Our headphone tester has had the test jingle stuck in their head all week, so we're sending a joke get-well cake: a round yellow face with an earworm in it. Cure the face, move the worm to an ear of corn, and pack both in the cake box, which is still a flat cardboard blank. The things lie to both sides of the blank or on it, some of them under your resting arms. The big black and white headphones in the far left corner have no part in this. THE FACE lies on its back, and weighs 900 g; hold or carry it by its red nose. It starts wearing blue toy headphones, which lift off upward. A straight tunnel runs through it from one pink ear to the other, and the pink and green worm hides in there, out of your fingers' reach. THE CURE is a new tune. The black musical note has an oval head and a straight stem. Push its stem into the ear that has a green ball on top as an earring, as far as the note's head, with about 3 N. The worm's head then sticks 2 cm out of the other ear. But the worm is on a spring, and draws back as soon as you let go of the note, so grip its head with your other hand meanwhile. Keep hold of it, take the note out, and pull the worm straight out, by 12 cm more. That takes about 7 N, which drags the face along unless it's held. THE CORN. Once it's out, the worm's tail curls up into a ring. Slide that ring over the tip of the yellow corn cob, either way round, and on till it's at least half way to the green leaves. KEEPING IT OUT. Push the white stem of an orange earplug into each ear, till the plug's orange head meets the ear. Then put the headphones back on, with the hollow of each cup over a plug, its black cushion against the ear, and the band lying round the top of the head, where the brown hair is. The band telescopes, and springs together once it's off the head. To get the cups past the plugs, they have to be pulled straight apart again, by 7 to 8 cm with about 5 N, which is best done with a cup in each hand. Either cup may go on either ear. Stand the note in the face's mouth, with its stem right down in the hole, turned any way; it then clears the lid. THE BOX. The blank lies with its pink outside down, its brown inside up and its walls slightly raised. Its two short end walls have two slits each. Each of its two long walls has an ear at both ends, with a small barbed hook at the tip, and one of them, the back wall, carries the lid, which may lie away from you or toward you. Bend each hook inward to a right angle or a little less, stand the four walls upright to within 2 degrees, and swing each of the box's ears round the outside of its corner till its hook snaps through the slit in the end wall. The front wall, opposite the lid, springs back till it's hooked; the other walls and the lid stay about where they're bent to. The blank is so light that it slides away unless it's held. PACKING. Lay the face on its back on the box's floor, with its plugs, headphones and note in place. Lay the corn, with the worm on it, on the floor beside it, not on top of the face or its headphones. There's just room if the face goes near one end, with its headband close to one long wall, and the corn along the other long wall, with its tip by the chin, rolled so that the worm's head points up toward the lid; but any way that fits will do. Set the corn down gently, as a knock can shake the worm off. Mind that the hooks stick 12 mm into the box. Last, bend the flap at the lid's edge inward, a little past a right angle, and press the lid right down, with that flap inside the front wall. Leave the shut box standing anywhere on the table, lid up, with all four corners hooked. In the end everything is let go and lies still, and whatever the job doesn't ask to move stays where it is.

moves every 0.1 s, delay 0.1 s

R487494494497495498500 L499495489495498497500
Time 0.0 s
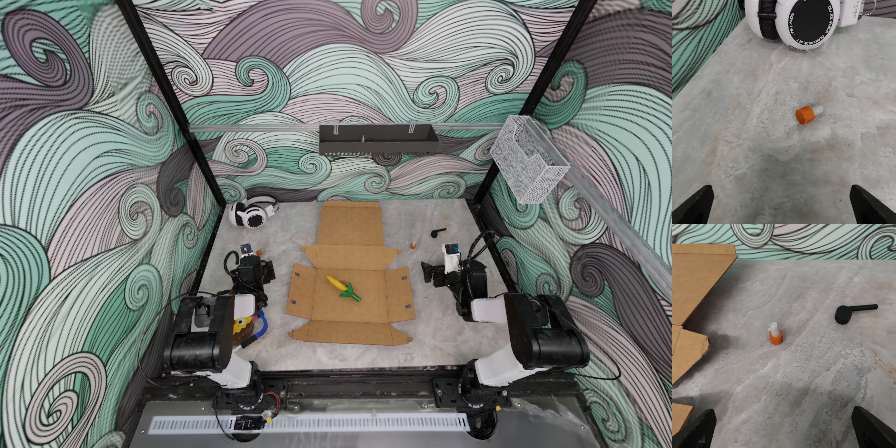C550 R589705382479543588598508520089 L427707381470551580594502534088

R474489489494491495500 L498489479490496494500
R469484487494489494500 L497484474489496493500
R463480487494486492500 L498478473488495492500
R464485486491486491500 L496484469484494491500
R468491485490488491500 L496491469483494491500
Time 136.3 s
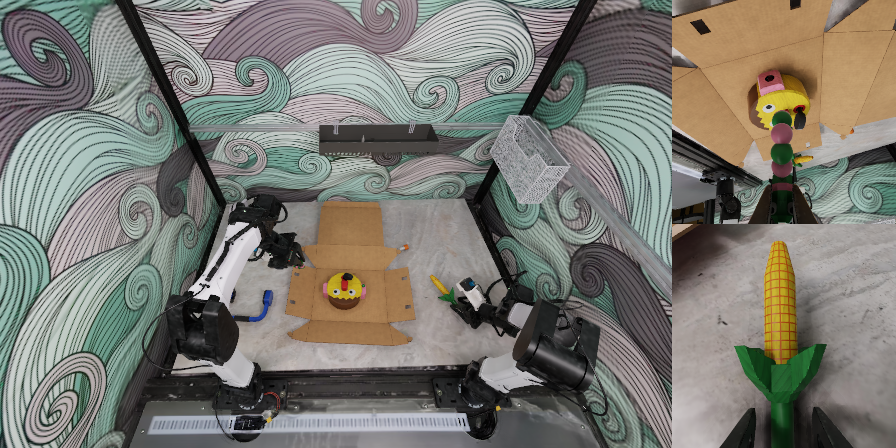C550 R603721350455568558580501560036 L478674359547588509518481596012

R498502501 L496491505507499503490
R498502501500500500464 L497493505506499502490
R499501501500501500464 L498493506506499502490
R501500501500502500486 L498493506506499502490
R501500501500502500487 L498493505506499502490
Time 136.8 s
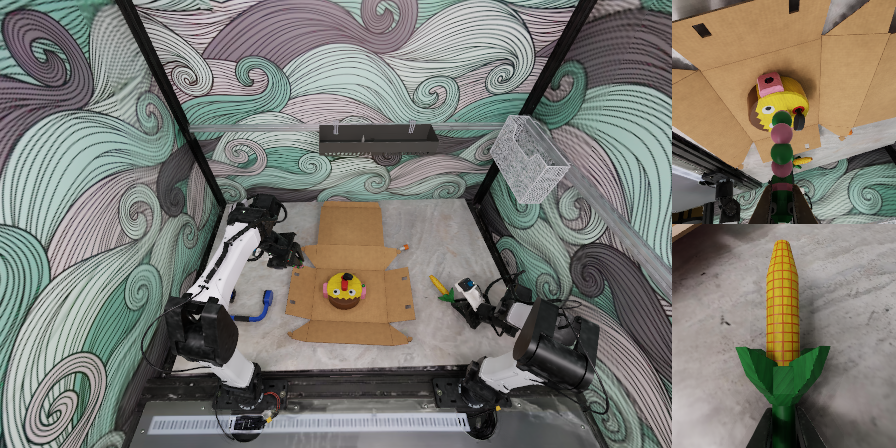C550 R602721350455568557579501561013 L477674359546588510518480596012

R501500501500501500487 L498493505506499502490
R501500501500501500487 L498493505506499502490
L498493505506499502490
L498493505506499501490
L498493506506499501490
L498493505506499501490
L498493505506499501490
L498493505506499501490
R501494500 L498493505506499501490
R501488500 L498493505506499501490
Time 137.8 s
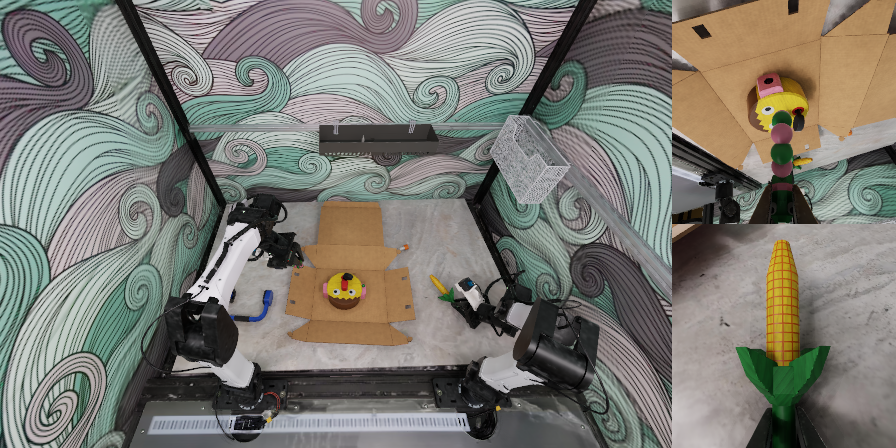C550 R602721350455568558580502561013 L477674359545588511518479596012

R501475500 L498494504505499501490
R500462501 L499497503503499501490
R490453504500497501490 L499500502
R477452504498493503490 L500502501
R464461500494490505490 L500502501
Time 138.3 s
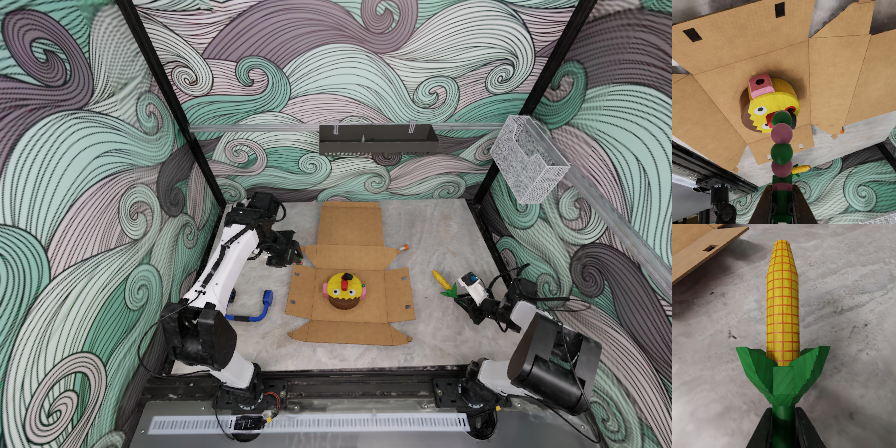C550 R601712351456569557579500561013 L477672360545588515517475595012

R459468497491490506490 L500502500
R461473497491491506490 L500502500
R461476498491491505490 L500502500
R460478500492490505490 L500502500
R462481502493491505490 L500502500
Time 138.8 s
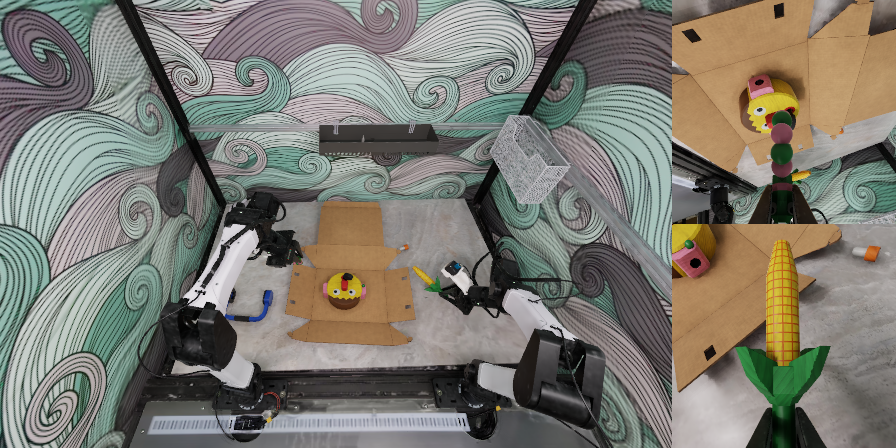C550 R585703351443571542567511573014 L477672361545588516517474595012

R461485503493491505490 L500502500
R460489503492490505490
R457489504492489505490 L500502500
R471488506496493504490
R470486506496493504490
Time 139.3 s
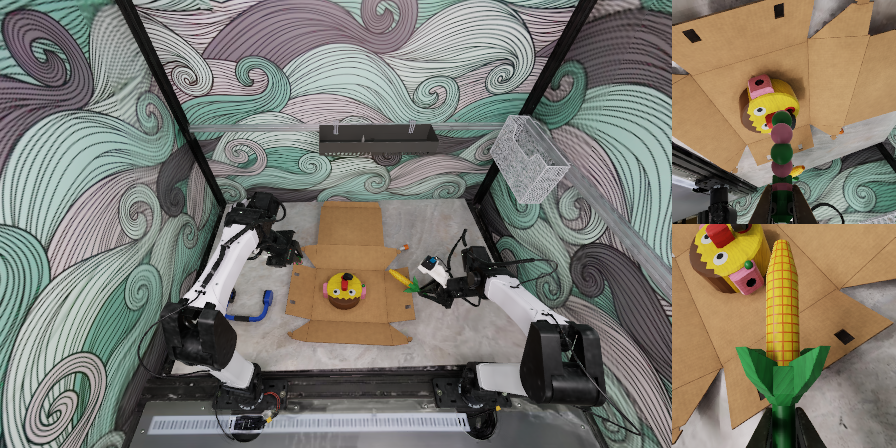C550 R567701350435572523554523581014 L476672361545588516517474595012

R466485506496492505490
R456483507495489506490
R468485505496492505490
R468483505496492506490
R464480504495491507490
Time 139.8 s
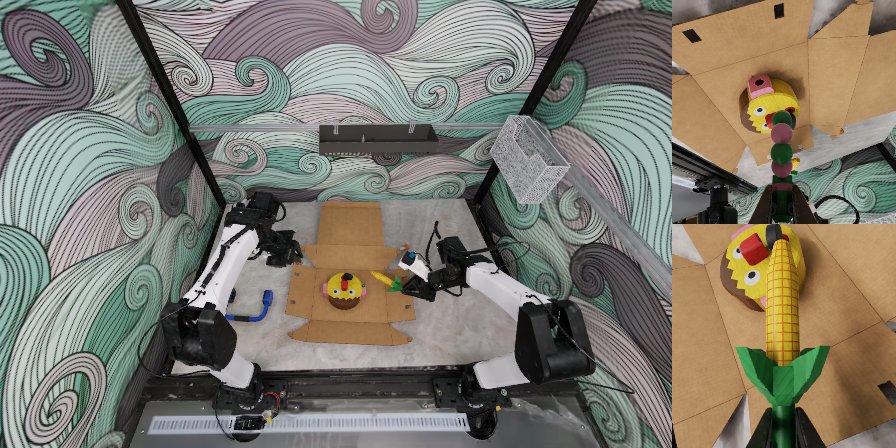C550 R555700351432573509544530585014 L476672361545588516517474595012

R455478503494488508490
R452477502493487509490
R453476501492487510490
R459477501492489509490
R459476499492489509490
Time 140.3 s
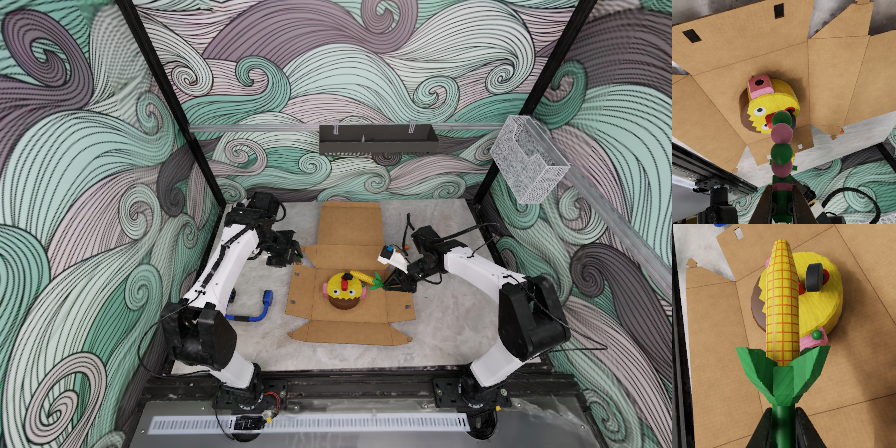C550 R538697353429570493529538588014 L476672361545588516517474595012

R457475498491488509490
R467478497493491508490
R468479497493491508490
R469479495492491508490
R473479498493492508490
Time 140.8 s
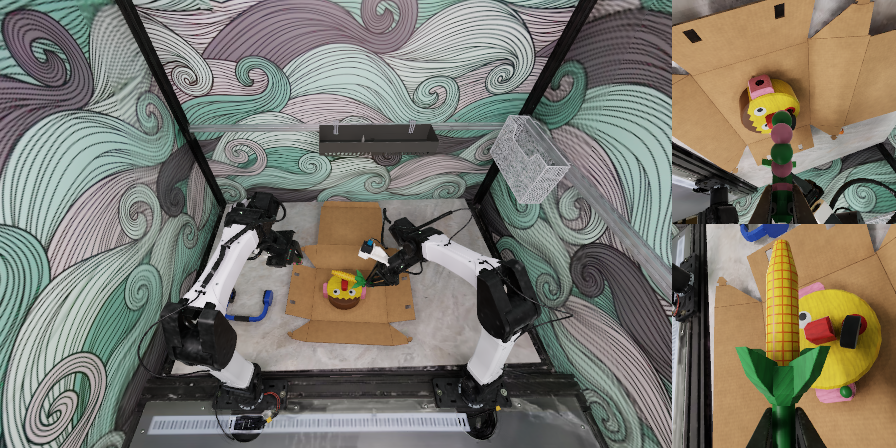C550 R525694354428566479517546587014 L476672360545588516517475595012

R473480497494492508490
R477480495494494507490
R476480497495494507490
R480481497496495507490
R483483497496497506490
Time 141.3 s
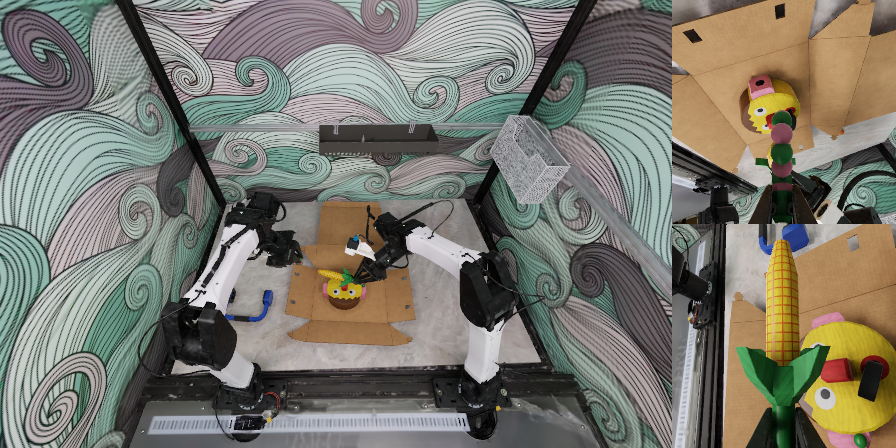C550 R515692354429563470509551586014 L476672360545588515517475595012

R486484498497498505490
R486483499497498505490
R486483500498498505490
R487484500498499505490
R487485499498499505490
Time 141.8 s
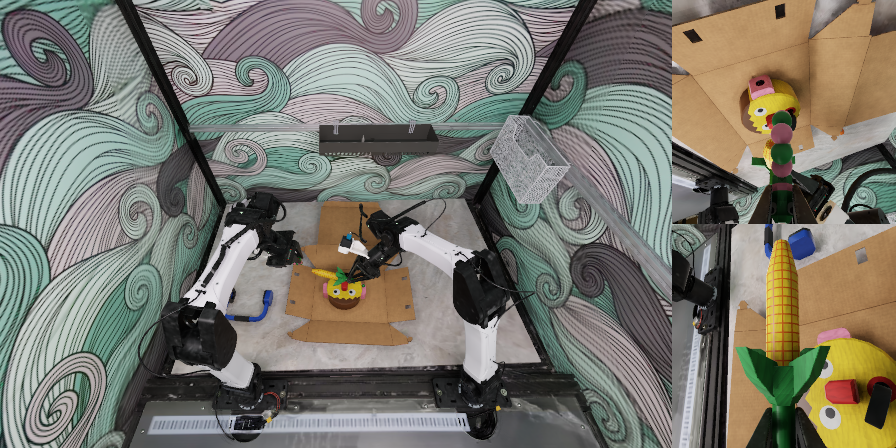C550 R511691354429563468508552585014 L476672360545588515517475595012

R487485499498499505490
R489485500499499506490
R491486501499499506490
R493486501500499506490
R494486501500498506490
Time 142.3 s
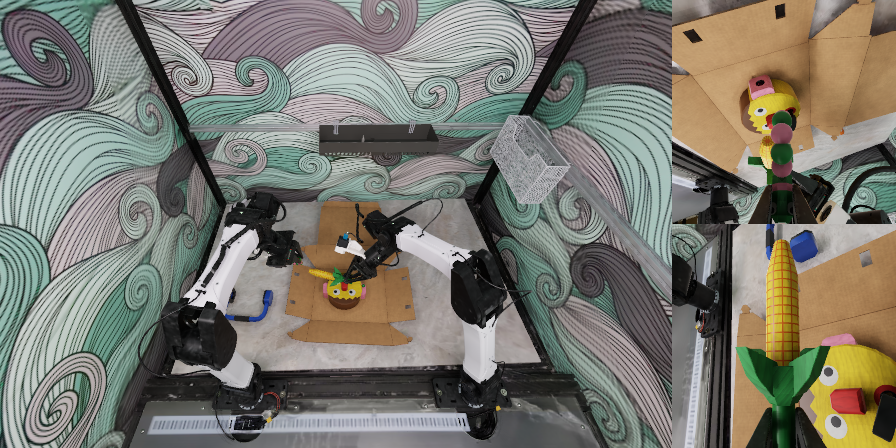C550 R509690354429562467509554584014 L476672360545588515517475595012

R494486501500498506490
R494486501500498506490
R494486500500498506490
R495486500500498506490
R495486500500498506490
R495486500500498506490
R495486500500498506490
R495486500500498506490
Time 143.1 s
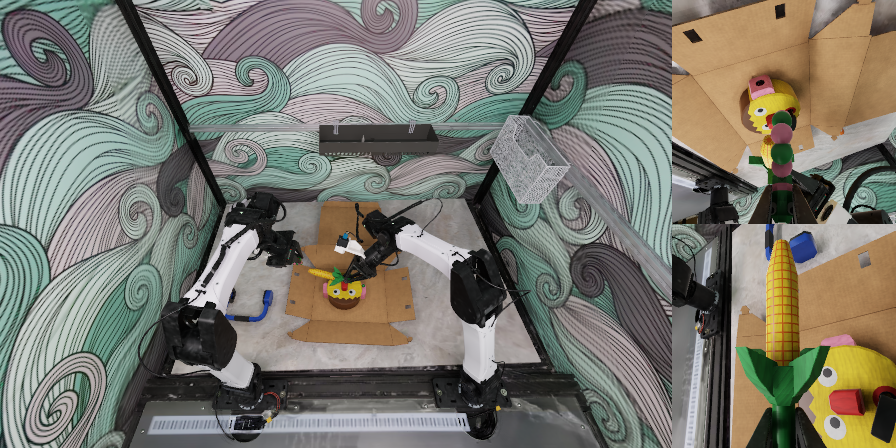C550 R508690354429562467508554584014 L476672360545588515517475595012

R496488500500498505490
R497492499500499504490
R499497499
hold
hold
